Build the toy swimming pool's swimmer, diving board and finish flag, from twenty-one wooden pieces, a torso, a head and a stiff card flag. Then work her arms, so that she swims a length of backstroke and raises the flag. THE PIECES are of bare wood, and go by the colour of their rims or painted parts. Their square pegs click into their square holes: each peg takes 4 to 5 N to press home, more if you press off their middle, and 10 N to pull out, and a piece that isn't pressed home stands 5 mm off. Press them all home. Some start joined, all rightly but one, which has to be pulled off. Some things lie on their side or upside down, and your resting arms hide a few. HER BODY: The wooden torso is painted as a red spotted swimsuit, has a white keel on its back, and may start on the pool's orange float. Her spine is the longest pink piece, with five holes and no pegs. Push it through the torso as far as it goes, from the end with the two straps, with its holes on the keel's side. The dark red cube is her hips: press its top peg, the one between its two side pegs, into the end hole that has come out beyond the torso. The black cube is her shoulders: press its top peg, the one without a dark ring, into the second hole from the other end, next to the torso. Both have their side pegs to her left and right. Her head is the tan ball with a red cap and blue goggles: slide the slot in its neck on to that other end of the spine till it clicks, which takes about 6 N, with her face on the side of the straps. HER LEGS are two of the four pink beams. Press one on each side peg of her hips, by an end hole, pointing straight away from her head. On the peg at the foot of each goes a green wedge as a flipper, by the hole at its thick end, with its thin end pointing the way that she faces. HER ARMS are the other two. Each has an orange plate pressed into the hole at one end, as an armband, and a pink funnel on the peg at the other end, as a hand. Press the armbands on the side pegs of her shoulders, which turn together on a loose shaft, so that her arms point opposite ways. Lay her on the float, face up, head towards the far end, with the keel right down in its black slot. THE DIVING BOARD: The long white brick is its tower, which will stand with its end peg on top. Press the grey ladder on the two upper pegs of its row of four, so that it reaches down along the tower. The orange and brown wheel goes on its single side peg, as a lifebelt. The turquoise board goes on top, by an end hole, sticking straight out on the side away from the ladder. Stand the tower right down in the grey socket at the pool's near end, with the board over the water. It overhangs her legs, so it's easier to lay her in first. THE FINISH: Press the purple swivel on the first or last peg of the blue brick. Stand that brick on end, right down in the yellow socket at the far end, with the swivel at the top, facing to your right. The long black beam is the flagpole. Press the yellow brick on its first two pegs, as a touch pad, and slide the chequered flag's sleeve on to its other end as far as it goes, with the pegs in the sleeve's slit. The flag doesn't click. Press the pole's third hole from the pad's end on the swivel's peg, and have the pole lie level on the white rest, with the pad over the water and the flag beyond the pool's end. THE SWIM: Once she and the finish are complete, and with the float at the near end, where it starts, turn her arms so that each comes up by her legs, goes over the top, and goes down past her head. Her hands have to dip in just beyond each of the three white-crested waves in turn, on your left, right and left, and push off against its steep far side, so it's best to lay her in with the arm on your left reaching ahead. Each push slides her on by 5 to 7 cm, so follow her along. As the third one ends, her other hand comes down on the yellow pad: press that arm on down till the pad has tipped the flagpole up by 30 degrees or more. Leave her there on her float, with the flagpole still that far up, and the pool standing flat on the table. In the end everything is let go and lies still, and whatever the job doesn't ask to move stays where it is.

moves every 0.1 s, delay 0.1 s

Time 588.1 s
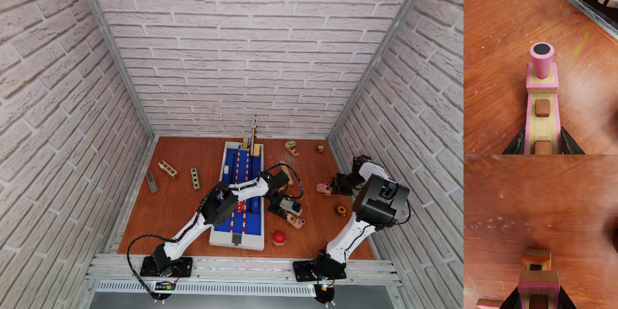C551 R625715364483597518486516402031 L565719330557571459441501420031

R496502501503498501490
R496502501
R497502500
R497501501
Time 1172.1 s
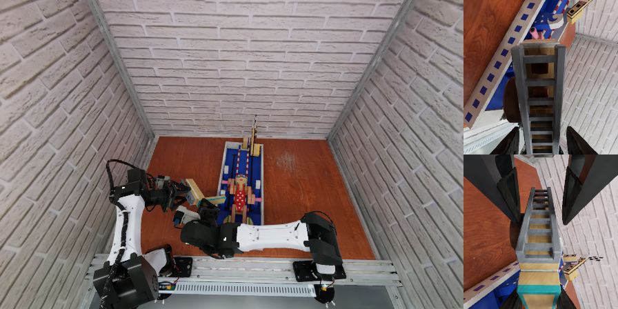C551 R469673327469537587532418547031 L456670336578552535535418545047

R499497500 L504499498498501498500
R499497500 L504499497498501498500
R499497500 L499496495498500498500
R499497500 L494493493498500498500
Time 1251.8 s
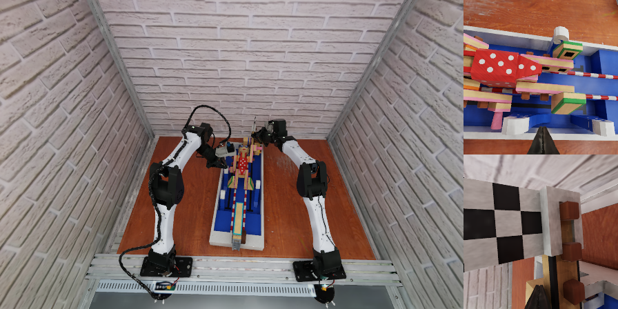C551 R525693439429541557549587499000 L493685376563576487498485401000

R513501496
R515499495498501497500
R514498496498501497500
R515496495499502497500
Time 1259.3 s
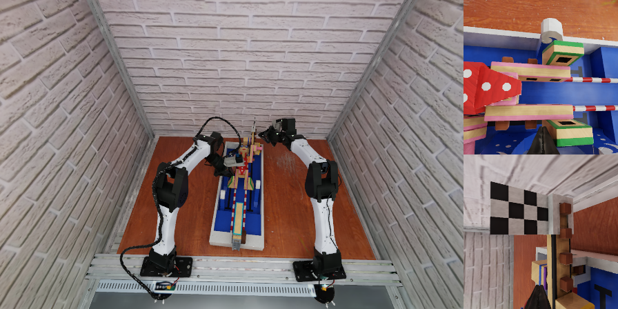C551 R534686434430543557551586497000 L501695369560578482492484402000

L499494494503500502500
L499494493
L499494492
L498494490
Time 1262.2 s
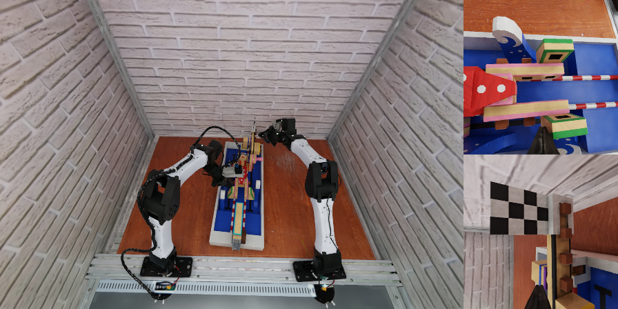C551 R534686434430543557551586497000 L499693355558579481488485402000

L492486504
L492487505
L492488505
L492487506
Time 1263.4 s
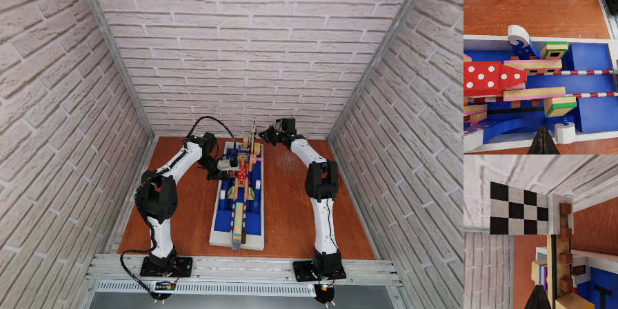C551 R534686434430543557551586497000 L494684359559579483488488401000

L496501502
L497503502
L497503503
L497503504
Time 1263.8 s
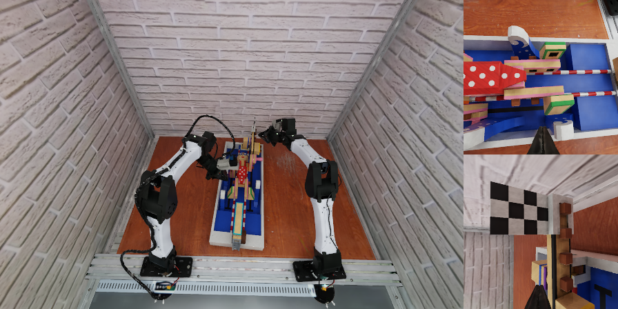C551 R534686434430543557551586497000 L494684358559579482488487402000

L497502504
L497502504
L497503504
L497503504
L497503504
L497503504
L497503504
L498503504
L498502502
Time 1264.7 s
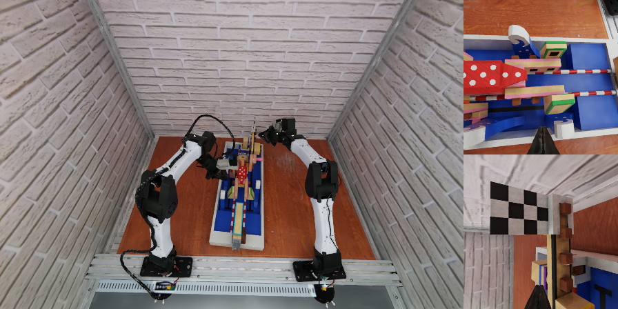C551 R534686434430543557551586497000 L494684359559579482488487402000

L499502501
hold
hold
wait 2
R501493493492501503500
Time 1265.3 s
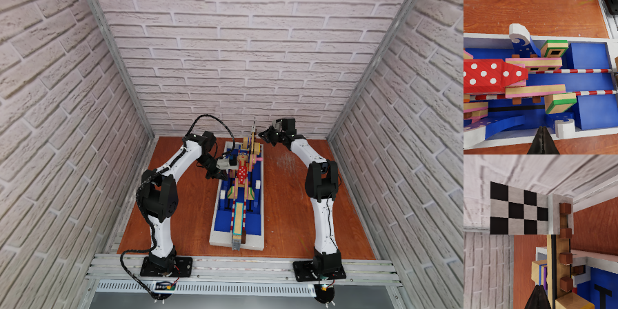C551 R534686434430543557551586497000 L494684359558579482488487402000

R502485486483502506500
R502478478473503510500
R503469473468504514500
R505474468463505516500
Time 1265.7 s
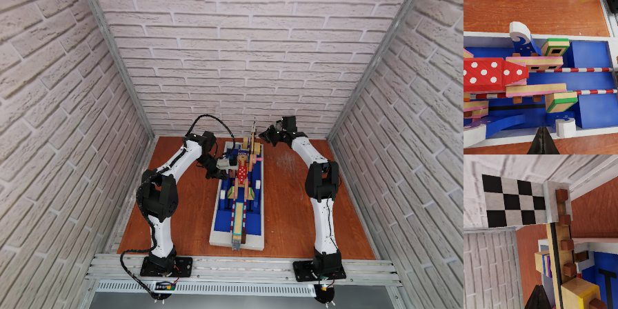C551 R534681431428547551544588481000 L494685359558580482488487402000

R506486463457505516500
R505492460455505516500
R503497460454505517500
R502510459452504517500
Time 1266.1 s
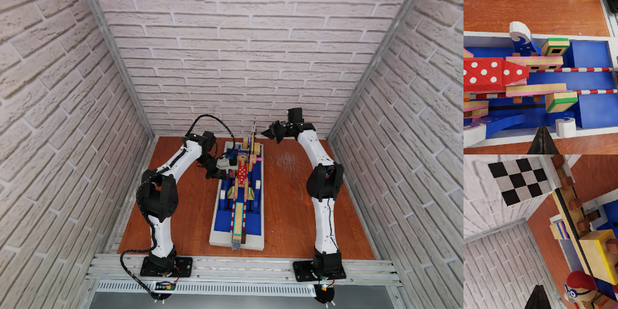C551 R536672422422550538529582451000 L494685359558580482488487402000

R502517459450504517500
R503518461451504516500
R503515461452505516500
R502512465457504515500
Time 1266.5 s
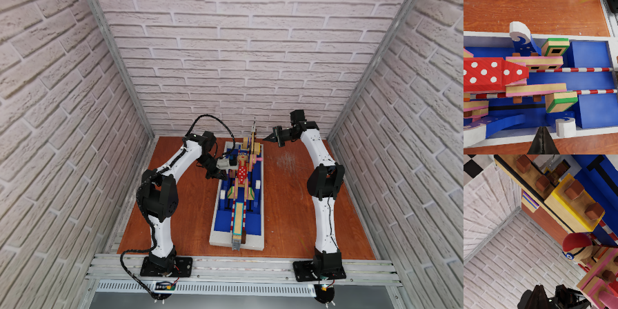C551 R537676412416550520515558420000 L494685359558580482488487402000

R501512468461504515500
R500511472467503513500
R500510476472503511500
R500499481479503509500
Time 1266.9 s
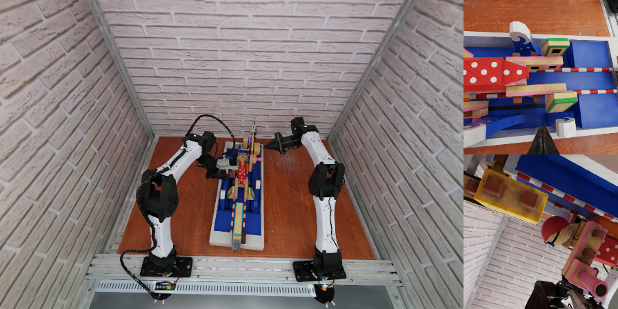C551 R537683405411544508506530405000 L494685359558580482488487402000

R500493484484502508500
R501488488488502507500
R501485489491501506500
R501486490492501505500
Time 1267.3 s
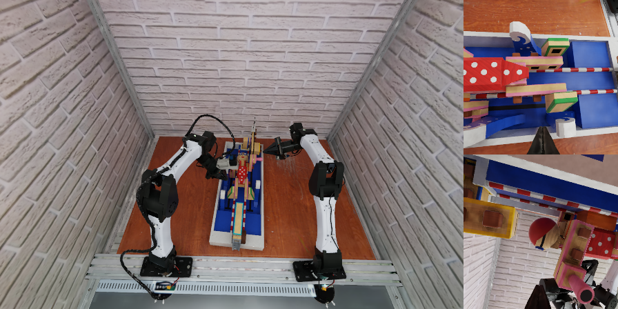C551 R537686402409540505503519402000 L494685359558580482488487402000

R501487490493501504500
R501489490493501504500
R501488490493501503500
R501485492496501503500
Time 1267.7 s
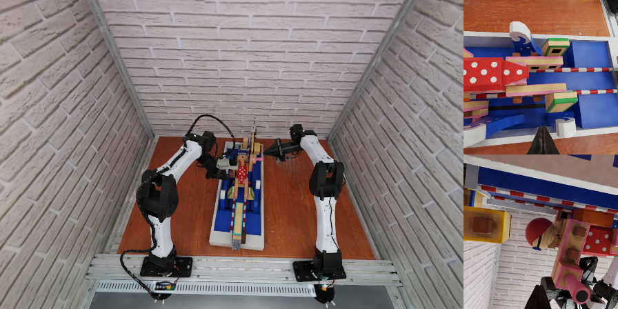C551 R537687401408539503502514401000 L494685359558580482488487402000

R501483493497501503500
R501483494497501503500
R501481495498501503500
R501481495
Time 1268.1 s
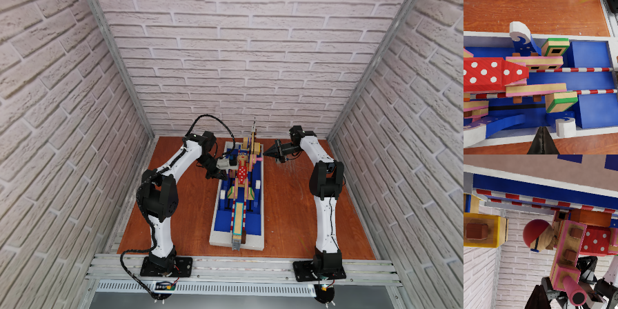C551 R537688401408538503502512401000 L494685359558580482488487402000

R501481495
R501482495
R501482495
R501482495
R501482495
R501481495
R501481495
R501481495
R501481495
R501481495
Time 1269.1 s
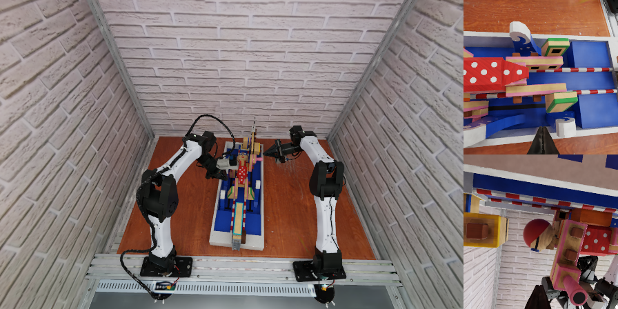C551 R537687401407538503502512401000 L494685359558580482488487402000

R501483495
R501489496
R500496497
R500502498
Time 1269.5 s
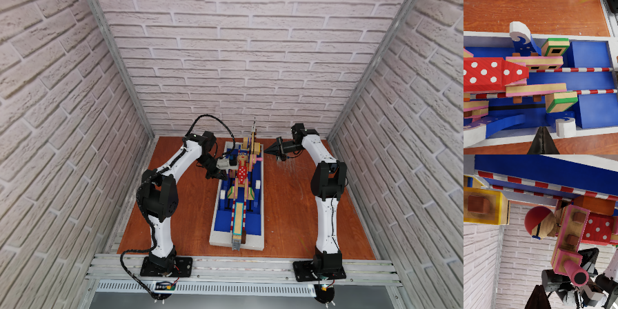C551 R538682400407536504501514401000 L494685359558580482488487402000

R500503499
R500503499
R500503499
R500503499
R500503499
R500503499
R488507499
R476512499
R467515500
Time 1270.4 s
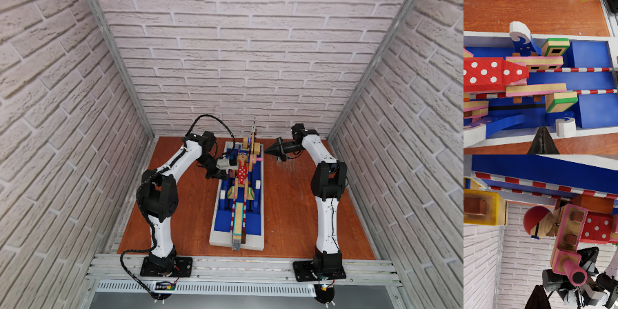C551 R537684400407536504500510400000 L494685359558580482488487402000

R459513502
R467507498503499499500
R481502493504500499500
R494497488504500496500
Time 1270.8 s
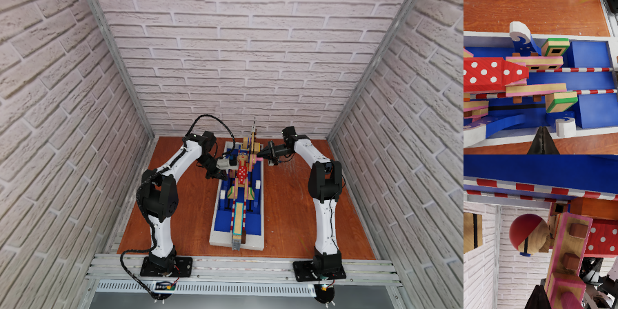C551 R526687396406535500502507400000 L494685359558580482488487402000

R497494484504499494500
R497496483504498492500
R497502479502497490500
R496510475500495489500
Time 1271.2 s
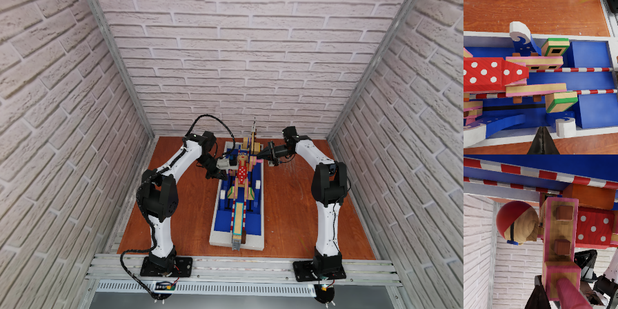C551 R527682392407537501503510401000 L494685359558580482488487402000

R495514474499495489500
R496517474499495489500
R497518474499495489500
R497519477500494489500
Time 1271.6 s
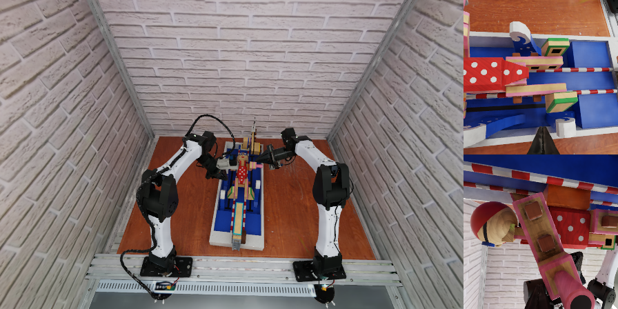C551 R526684384410543497507508401000 L494685359558580482488487402000

R497520478501494488500
R498523479501494488500
R498526479500494488500
R499527481500494489500
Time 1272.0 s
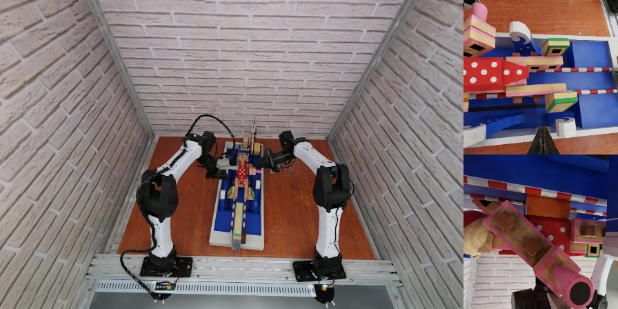C551 R525688379413550493513507401000 L494685359558580482488487402000

R499528483500494489500
R499529485500494488500
R499529488501493488500
R500530490500493488500
